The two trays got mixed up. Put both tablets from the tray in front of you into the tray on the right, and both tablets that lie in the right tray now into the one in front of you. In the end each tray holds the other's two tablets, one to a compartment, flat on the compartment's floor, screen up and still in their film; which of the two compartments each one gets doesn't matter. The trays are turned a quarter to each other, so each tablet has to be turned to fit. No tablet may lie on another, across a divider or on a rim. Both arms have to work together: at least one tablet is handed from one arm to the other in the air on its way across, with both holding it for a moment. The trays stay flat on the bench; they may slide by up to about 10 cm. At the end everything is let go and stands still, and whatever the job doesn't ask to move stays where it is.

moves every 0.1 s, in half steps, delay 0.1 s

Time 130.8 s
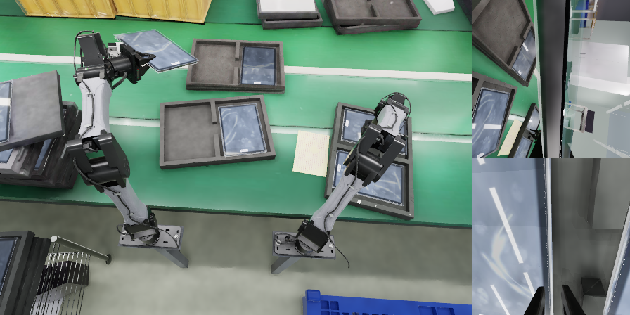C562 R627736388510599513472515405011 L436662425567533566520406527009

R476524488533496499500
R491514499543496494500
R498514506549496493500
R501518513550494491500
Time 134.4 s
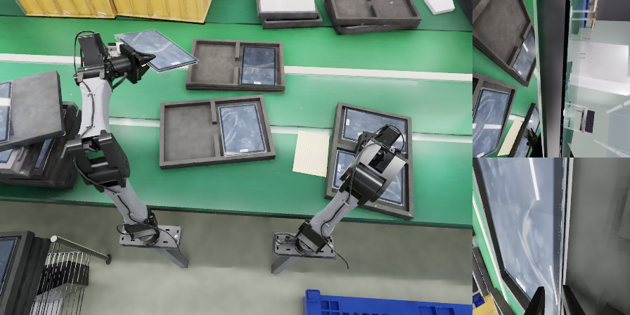C562 R627735392522569569482572433019 L436662425567533566520406527009

R491488489502498501509
R490494486500500503514
R489496485500500503510
R490494486500500503515
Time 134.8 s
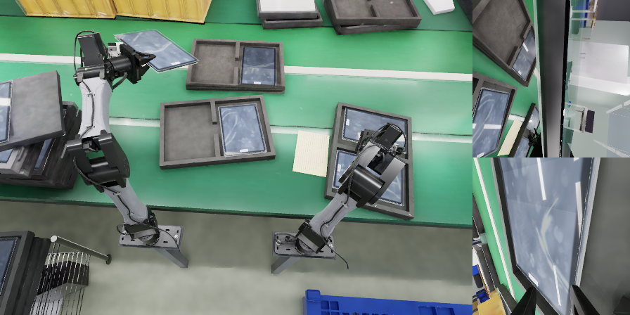C562 R627731393523566572484575436036 L436662425567533566520406527009

R492490487502500504511
R494488491502500504515
R494490491499500504511
R491494491498500506517
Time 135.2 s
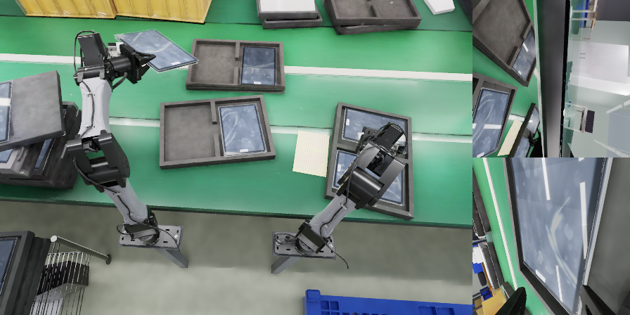C562 R627728393524563574485577438056 L436662425567533566520406527009

R491496491497500508512
R492494494498500506517
R493492495497500505512
R494492498495500507516
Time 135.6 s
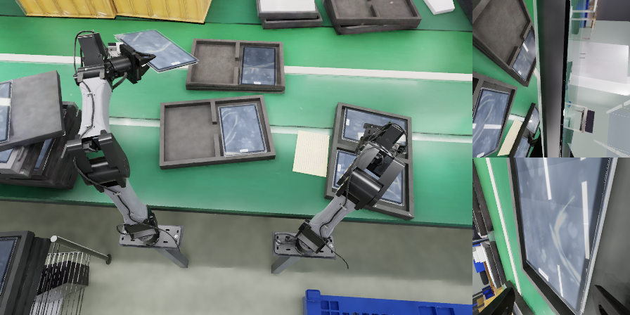C562 R627727393523562575485578439078 L436662425567533566520406527009

R496490499495500507511
R495498497491502509505
R491512491489502509500
R489516488488502511500
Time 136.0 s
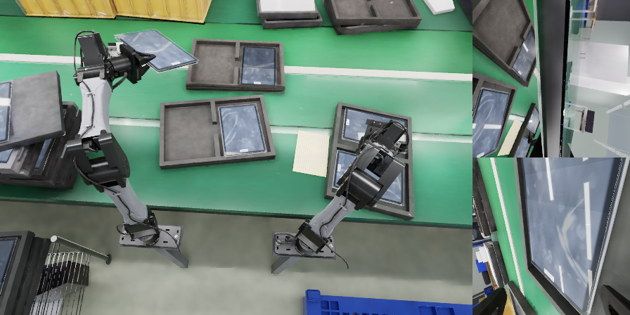C562 R628725394524561575485579440091 L436662425567533566520406527009

R490518486488502511500
R492516487489502509500
R492514490490502508500
R492514490490500508500
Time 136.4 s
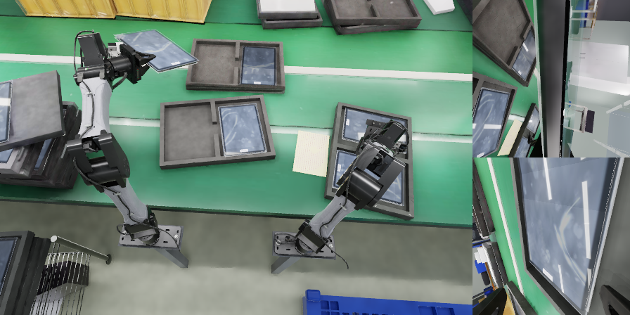C562 R628725394523563574484578439091 L436662425567533566520406527009

R492514490490502508500
R492514490490502508500
R492514490490500508500
R495512489490502508500
R492512490490500508500
R491514491491500506500
R492514490490500508500
R492514490490500508500
R489528485479502509482
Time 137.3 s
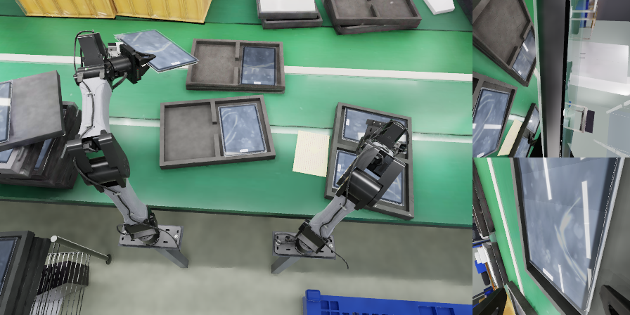C562 R628725394523563574484578439091 L436662425567533566520406527009

R484542481468502511482
R486552475459502513470
R483564469454500514479
R480578462449500518469
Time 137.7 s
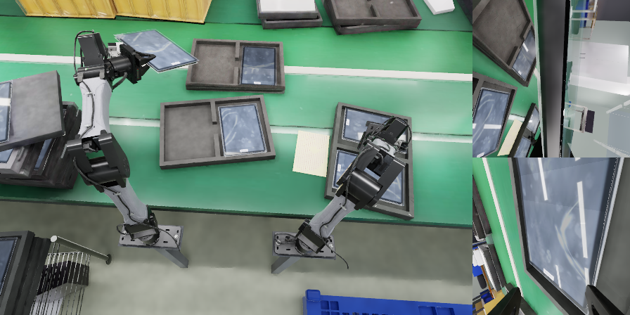C562 R628724394523567571482575436058 L436662425567533566520406527009

R476590454443500519479
R474592450443498519471
R472588449446498518481
R472586449450498516482
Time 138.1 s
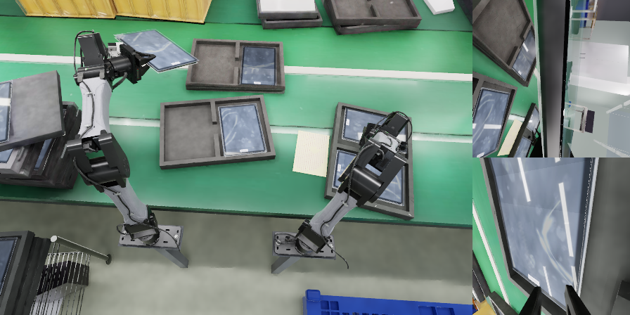C562 R628729393520577560479563426019 L436662425567533566520406527009

R474584450452498516491
R474578457458496515492
R478572462462496512500
R476554471476496510500
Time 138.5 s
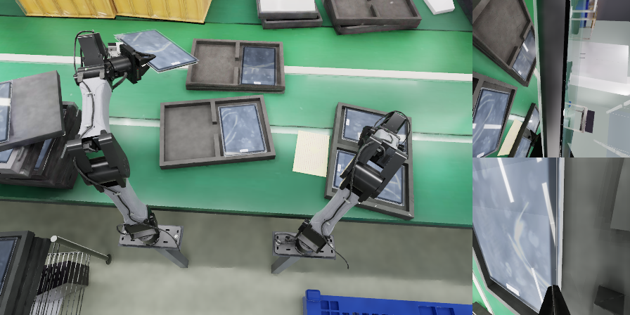C562 R627734390517585551476553419000 L436662425567533566520406527009

R474542477487496508500
R477538484497498505500
R479540488503498502500
R482532495509498501500
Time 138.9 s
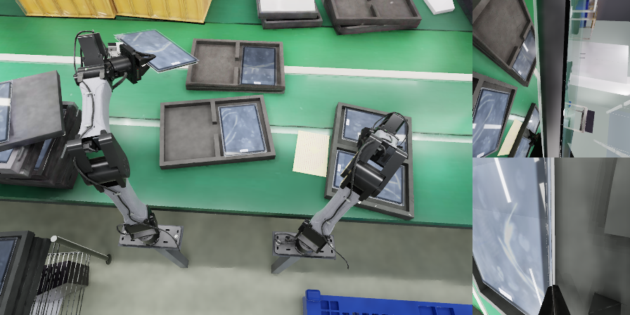C562 R626737390517585550476553418000 L436662425567533566520406527009

R488518504516498499500
R490516508516498499500
R490516508516498499500
R489516505508498503500
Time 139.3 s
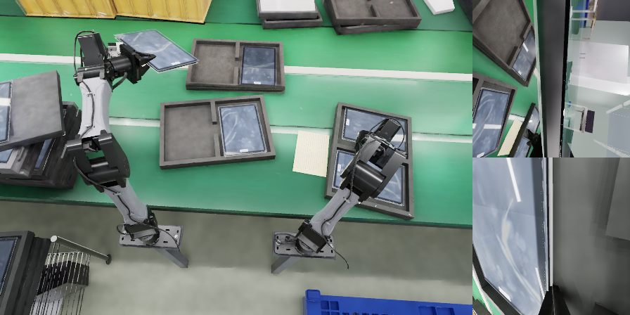C562 R626739391520580557479560423000 L436662425567533566520406527009

R490518503
R490518503493498507500
R490518503487498508500
R490518503487498508500
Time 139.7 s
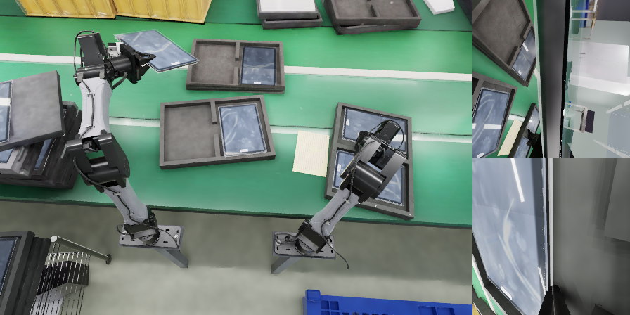C562 R626739391520579559479562424000 L436662425567533566520406527009

R492518501487498508500
R490518503489498505500
R490518503491498506500
R492520501492498504500
